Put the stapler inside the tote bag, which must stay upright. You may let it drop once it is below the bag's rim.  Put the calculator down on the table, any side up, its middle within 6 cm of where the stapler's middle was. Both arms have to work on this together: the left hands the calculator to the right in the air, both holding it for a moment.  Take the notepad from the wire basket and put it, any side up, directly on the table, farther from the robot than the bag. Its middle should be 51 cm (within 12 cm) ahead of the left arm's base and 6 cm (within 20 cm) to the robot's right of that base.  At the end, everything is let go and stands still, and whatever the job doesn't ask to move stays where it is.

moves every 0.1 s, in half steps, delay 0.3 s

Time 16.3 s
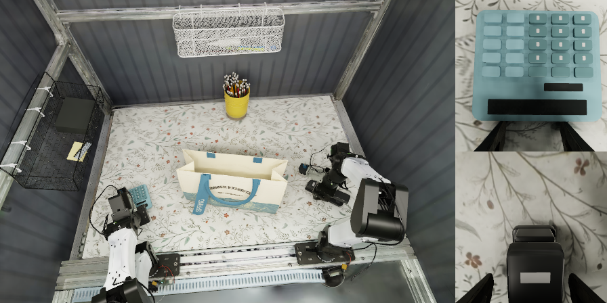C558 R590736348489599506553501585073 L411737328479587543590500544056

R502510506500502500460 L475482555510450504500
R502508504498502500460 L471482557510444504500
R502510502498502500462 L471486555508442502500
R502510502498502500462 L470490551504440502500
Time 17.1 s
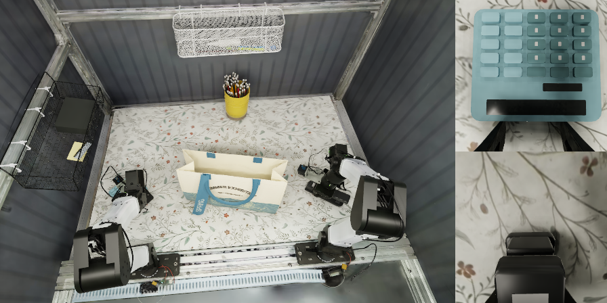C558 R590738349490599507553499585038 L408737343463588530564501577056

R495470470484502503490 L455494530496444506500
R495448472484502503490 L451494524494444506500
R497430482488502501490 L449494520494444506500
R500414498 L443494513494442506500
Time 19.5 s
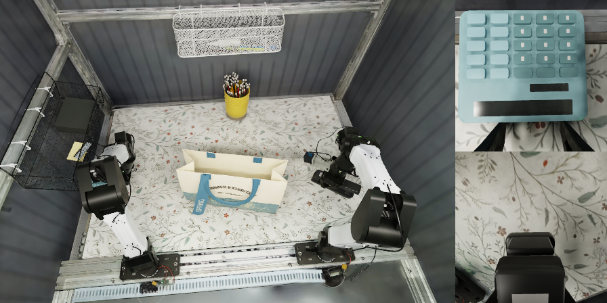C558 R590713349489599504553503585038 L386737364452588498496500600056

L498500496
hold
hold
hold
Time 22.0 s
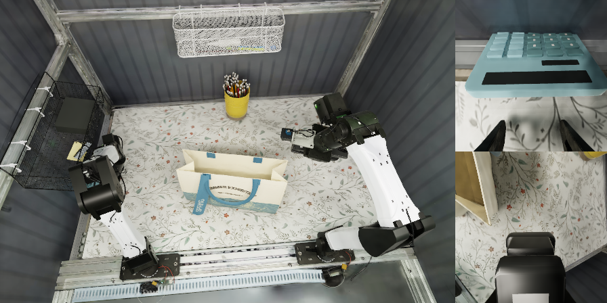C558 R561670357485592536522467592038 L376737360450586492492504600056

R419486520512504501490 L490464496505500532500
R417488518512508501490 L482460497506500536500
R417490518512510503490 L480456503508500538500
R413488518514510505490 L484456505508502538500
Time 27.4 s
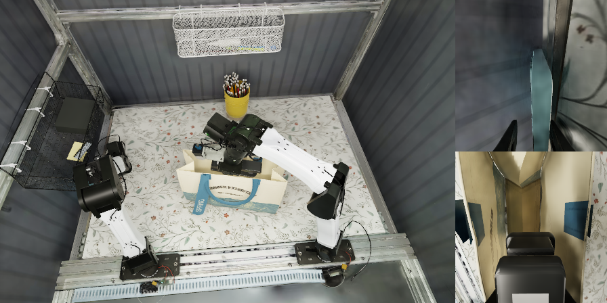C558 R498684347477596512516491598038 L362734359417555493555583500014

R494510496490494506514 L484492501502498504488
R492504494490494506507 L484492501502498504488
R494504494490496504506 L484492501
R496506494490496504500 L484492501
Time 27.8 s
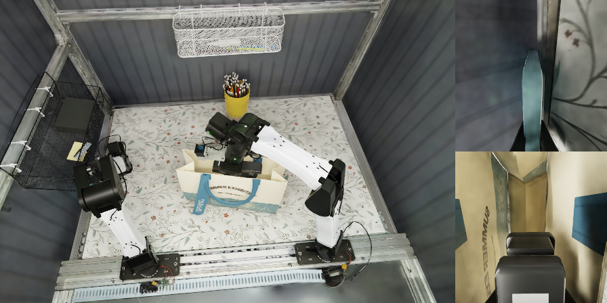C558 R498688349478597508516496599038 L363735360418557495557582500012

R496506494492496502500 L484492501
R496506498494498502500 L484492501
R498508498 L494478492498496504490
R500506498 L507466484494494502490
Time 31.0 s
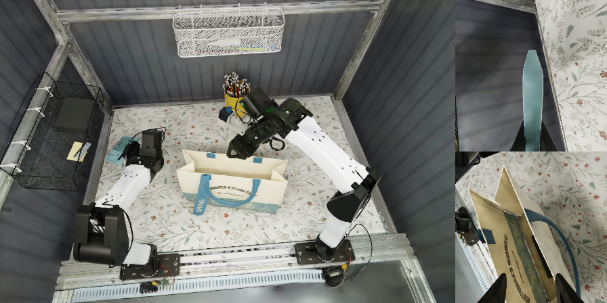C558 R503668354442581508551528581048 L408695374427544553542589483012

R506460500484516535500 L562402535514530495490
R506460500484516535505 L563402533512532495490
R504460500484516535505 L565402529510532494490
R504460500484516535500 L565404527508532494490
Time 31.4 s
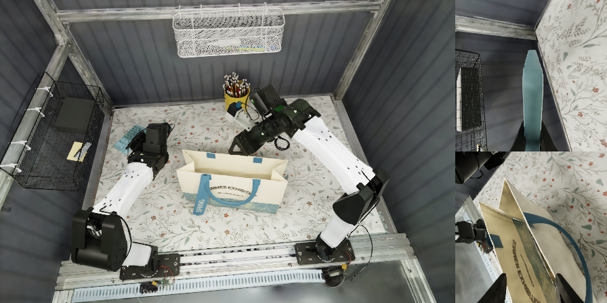C558 R505667355432574504553544573048 L418685380438544565540589478012

R504460500484516535500 L567404523508532492490
R506458502484518535500 L569406523506532492490
R506458502486516535500 L569414521506532492490
R506458500484516535500 L573420517504534494490
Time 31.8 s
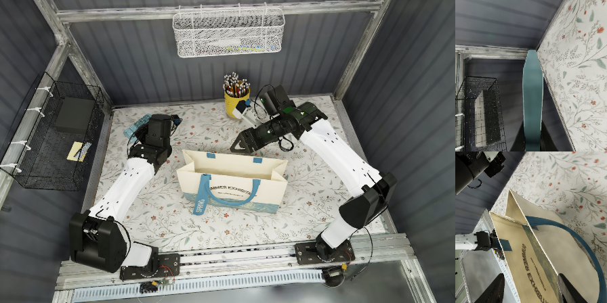C558 R506666356425566502552557564052 L426676384448544573538589474012

R506456502484516535500 L577428514502536496490
R506458502486516533500 L574432509502534496490
R508458502486516535500 L578432502506534498490
R508456500484516537500 L580434494510536498490
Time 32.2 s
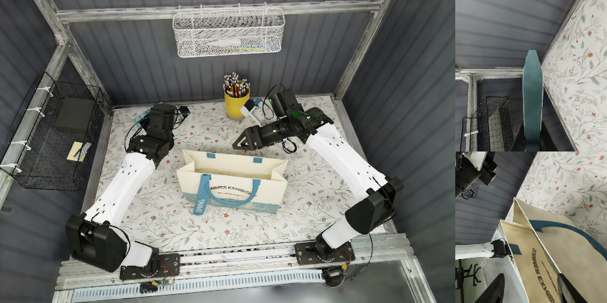C558 R507665357416554502548572550052 L439664387463545581535588467012

R508456502486516533500 L574438491510532498490
R508454502486516535505 L573438481516534499490
R510454504486516537505 L573430471524534499490
R510458502488516533500 L563432471526530499490
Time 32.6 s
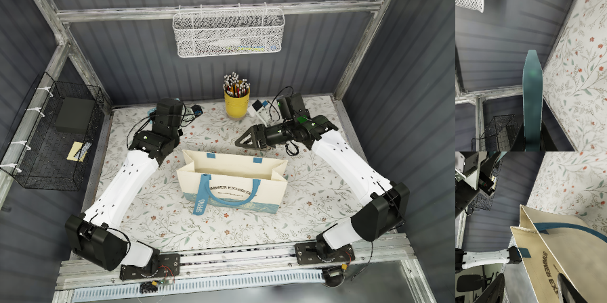C558 R509664358411544503542582538052 L450660387476546585529587461012

R510452504488516535500 L562434461532528499490
R510450504486518537500 L560438457536528500490
R510452502490516534500 L550446462534522500490
R512452505488516535500 L548446458540522500490
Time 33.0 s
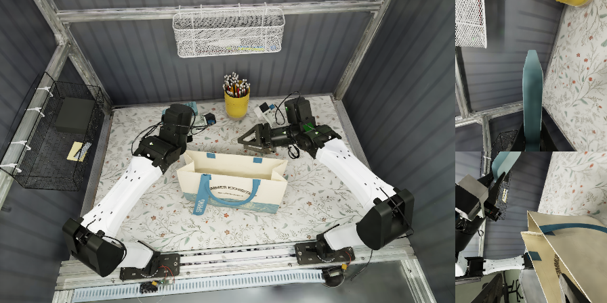C558 R510663358406533506533591525056 L461658382489544589519589458012

R512448505488518537500 L546442456546520498490
R514452505490516534500 L534444462542514496490
R514450503490516534500 L536438460544516494490
R514446505492516534500 L530434463544512492490
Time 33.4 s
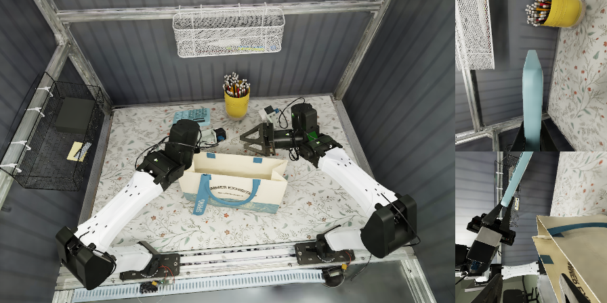C558 R511663359403521510522597511056 L471660375501537593508593463012

R516450501493516532500 L526442459544512494490
R514452501499514526500 L519438473536508492490
R512452503505512518500 L511436478535504488490
R510456502509510514500 L507436480533504486490
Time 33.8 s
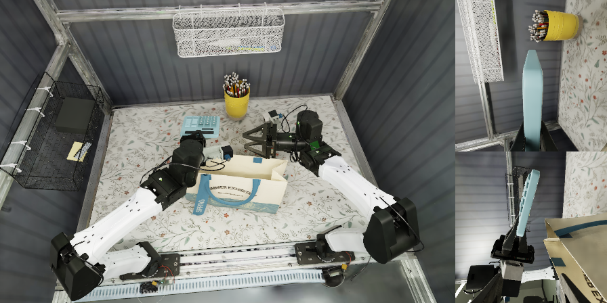C558 R512662360402511515511599498056 L478662367510526596499597474012

R510464500510508510500 L505444478531504487490
R510470500510508508500 L507444478529504487490
R510474500510508506500 L505442482527504485490
R508478500508508504500 L503444482525502485490
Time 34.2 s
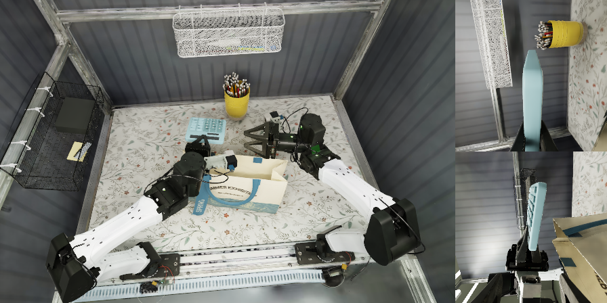C558 R512659360401505516504600495056 L482662363516517597494599484012

R506486500506506502500 L501446482523504485490
R504496502 L501448482523504485490
R500504502 L499448484521502485490
R500506502 L497448488519500485490
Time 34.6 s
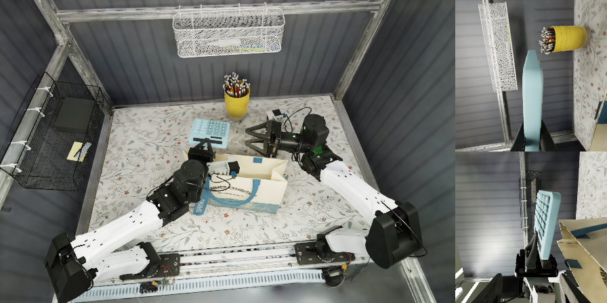C558 R513656359402501518501600498056 L484662361518512598492599489012

L494446492517500483490
L492448496515500483490
L492450496513500483490
L492452496513500485490
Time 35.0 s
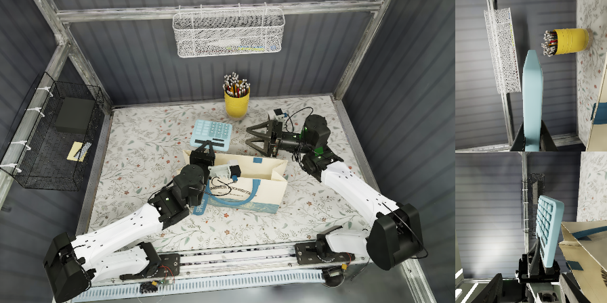C558 R514655360402501520501600499056 L485662359520509598491599493012

L492452496513500485490
L492456496511500484490
L494468498509500488490
L498480500504500494490
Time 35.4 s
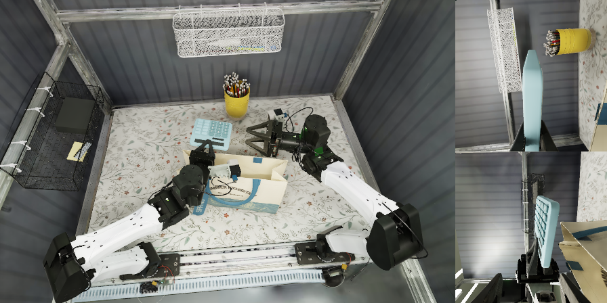C558 R514655360402501520501600499056 L485660359520507598493600494012

L502490500
L502496500
hold
hold
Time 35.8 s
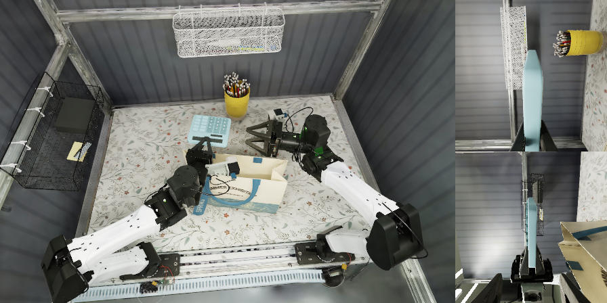C558 R514656360402501520501600499056 L484656358520502598498600499012

hold
hold
hold
hold
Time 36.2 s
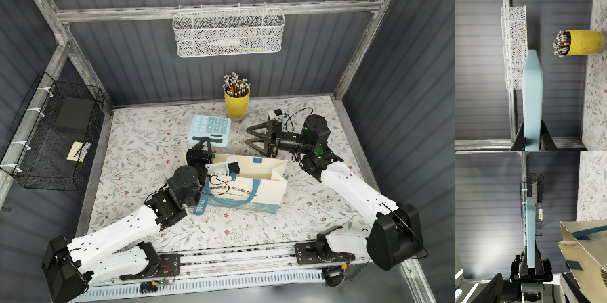C558 R514656360402501520501600498056 L484656358520502598498600499012

L502506500
L502506500
L502506502
L500506502
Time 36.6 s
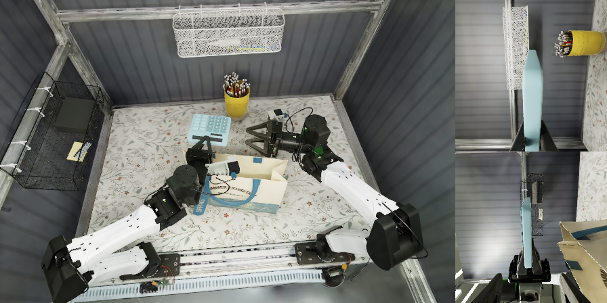C558 R514656360402501520501600499056 L484655358520501598499600499012

L500504502
L502504500
hold
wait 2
R473496515502504502500
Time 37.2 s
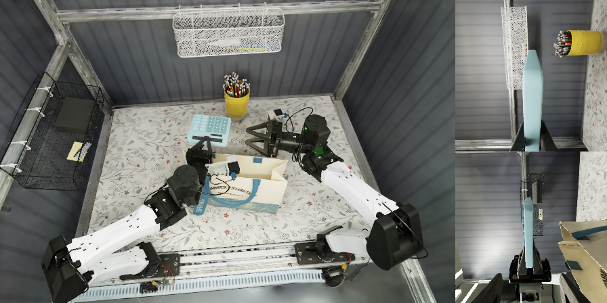C558 R514656360402501520501600499056 L484655358520502598498600499012

R451494528502510502500
R448488534504512502500
R447472526508508504500
R457462522512506507500
R455462516510504506500
R461470510508502506500
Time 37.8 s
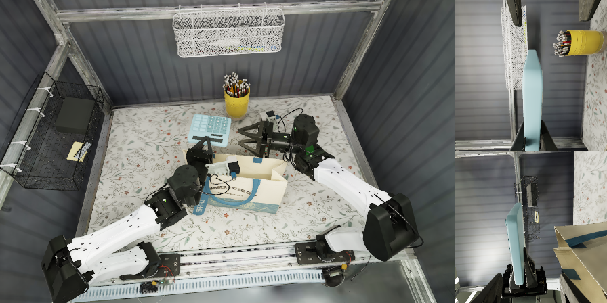C558 R508660363402504522503600495056 L484656358520502598498600499012

R474470507508502506500
R478470503508500506487
R478468501508500506487
R474468499508498506492
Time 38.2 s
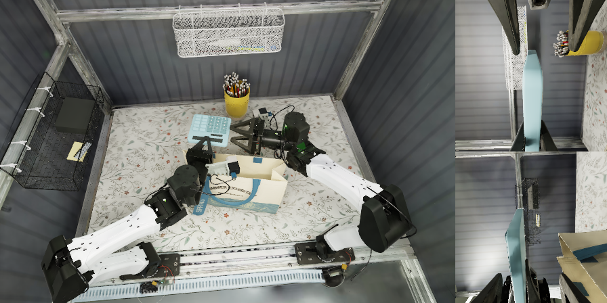C558 R501659365403504522503600496056 L484656358520502598498600499012

R474470497506496506500
R476472499506496506500
R476472497506496506500
R482472497506498506460
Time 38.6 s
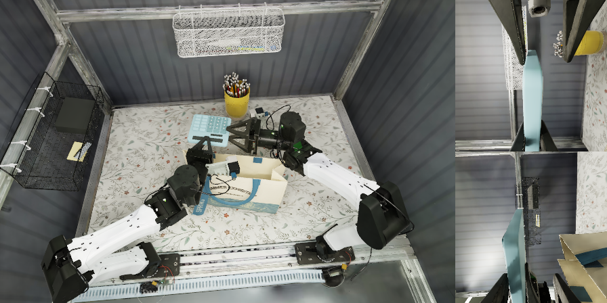C558 R499659365402504522503600496044 L484656358520502598498600499012

R488470497506498506460
R490478498504498504476 L500494500
R490488496502498502488 L498490500
R490490496502498502488 L498492500
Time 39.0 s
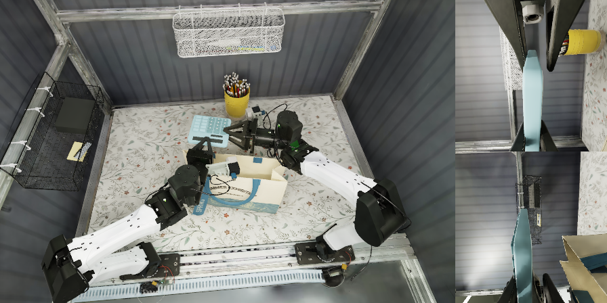C558 R497657365402502521502600498013 L484657359519503598497600497012

R490490496502498502488 L498492500
R490492496 L500492498
R492494496 L500496498
R494496494
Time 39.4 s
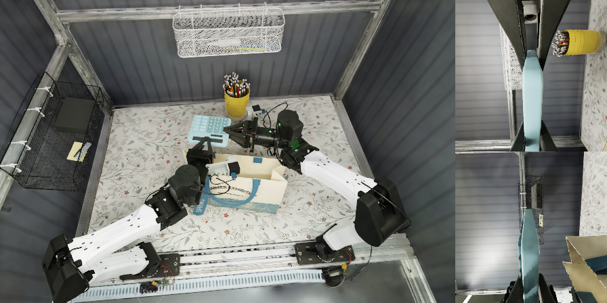C558 R497657365402502521501600498012 L484656359519503598498600498012

R496498496
R496500496
R496502496
R498502496 L504502500
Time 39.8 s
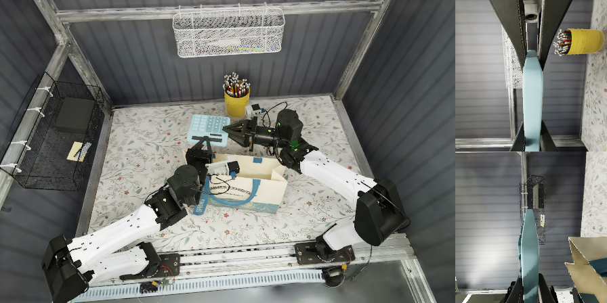C558 R496655365402501521501600499012 L484656358519502598499600498012

R498502496 L504502500
R498502496 L504502500
R498502496 L504502500
R498502498 L504502500500502500540
R498502498 L504502500500502500540
L502504500500500500533
R512492509 L498510502498498502505
R514486511504504502490 L498512502
R512486509504504502490 L496512502
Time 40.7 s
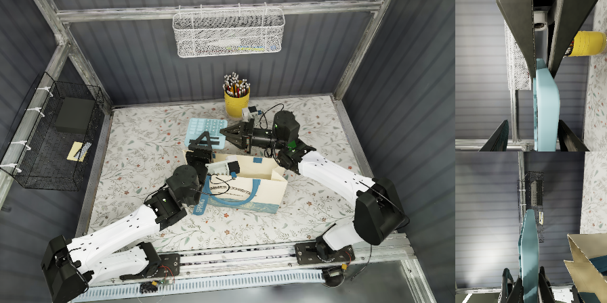C558 R494657364402503519502600497012 L484654358521500598499600500052

R512486507 L498512502
R510486504 L496512502
R506488500 L498512502
R502488498 L498510500
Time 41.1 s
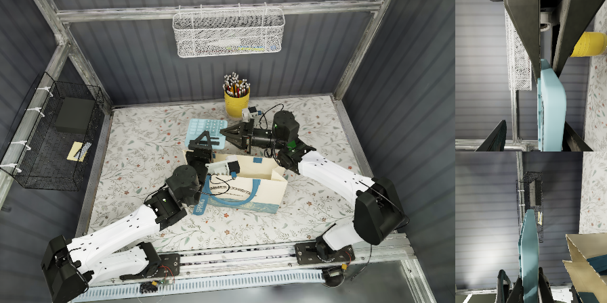C558 R494658364402503520502600497012 L484654358521500598499600500054

R502488496 L493510474
R502488496 L486510447
R532486499502508498490 L483508431
R560488503500516494490 L475504435
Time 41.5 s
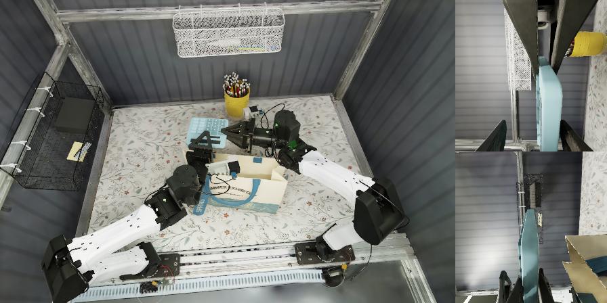C558 R495657365402503520502600497012 L484654358520500598499600500054

R584492506496524490490 L473506445498494500500
R590510506493526486490 L455512470492488494500
R588534508487526483490 L436512489487484487500
R584550512481526481490 L422510504485482479500
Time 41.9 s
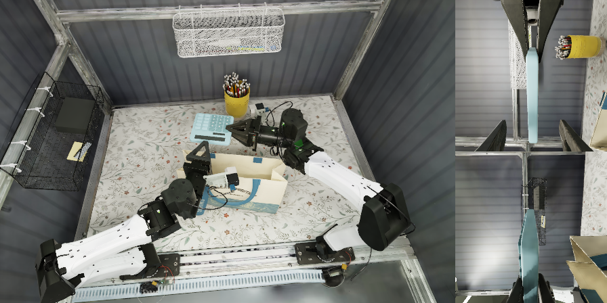C558 R501652365403501525501600500012 L484653348523499597500600501054

R585558514479526481490 L417506510483482475495
R586556510479524481490 L422500508483482471495
R586554508481524483490 L428496507483486469500
R584558504481522485490 L432494505483488469500
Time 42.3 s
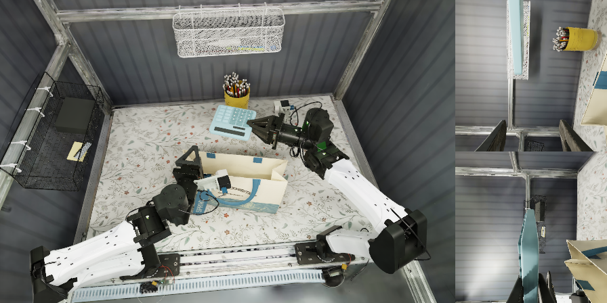C558 R516648365408504538505600501012 L475654346516503599506600496054

R584562502479520487490 L434496505483490469500
R582564502479518487490 L438496505483490469500
R580566498478516489490 L440498503483492469500
R576570494478512491490 L442498503483492469500
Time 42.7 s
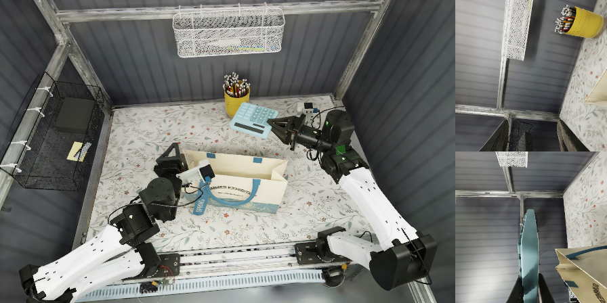C558 R532649367415510552510599497012 L462653348505508600521597491050

R574572491478510493490 L444498501484492467500
R571576489480508495490 L446496501484494467494
R569578485480508495490 L448496500484494467494
R565578483480506497490 L448496500484494467500
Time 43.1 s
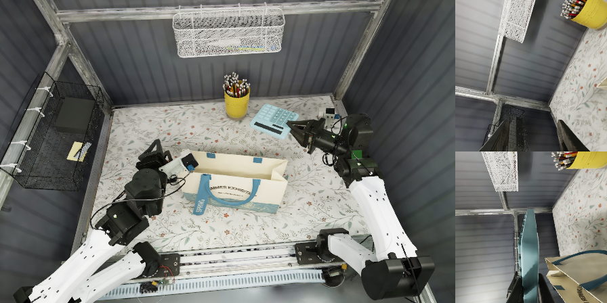C558 R549654368425517564514599491012 L449651350496515599538592487050

R561580481482504499490 L452498500484496467500
R557584479482502501490 L454502502484496467500
R555588477482502503490 L458504502482498467500
R549588472484500503490 L460506502482500467500
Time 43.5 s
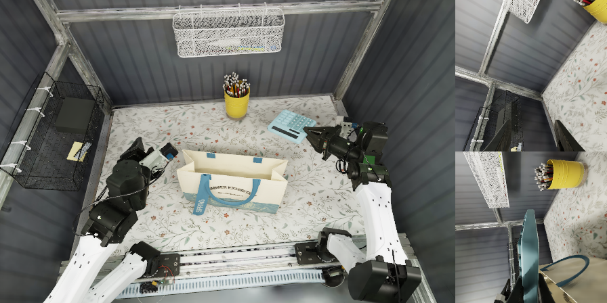C558 R561660367432521570516598486012 L439649350490521597551585487045

R545588470486500505490 L460502502484500465500
R542590468486498505490 L462502502484500465500
R536592466488498507490 L464502502486502465494
R532594465488498507490 L464502502486502465494
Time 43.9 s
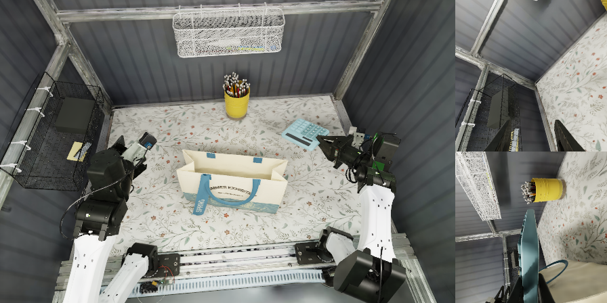C558 R575671365439526575516597480012 L426649352484531594566574487045

R530598463488498509490 L464502500486500465500
R526596461488500509490 L466500500486502465500
R522596457490500510490 L464500500486500465500
R516594455489500512490 L462502498486500465500
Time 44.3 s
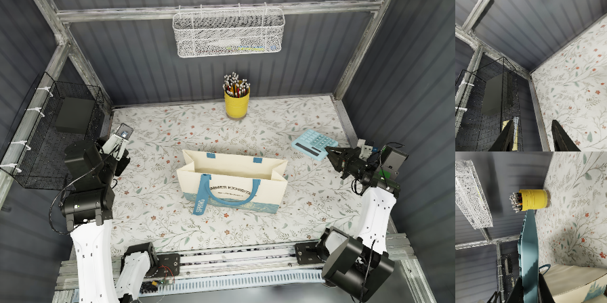C558 R583681362444529578517596477012 L416649353482539590576564487039

R514592453491502512490 L460504498486500465495
R510590450492506510490 L458508496486498465495
R506588448494508510490 L458504494488498467500
R505584446494510508490 L458504494486498467500
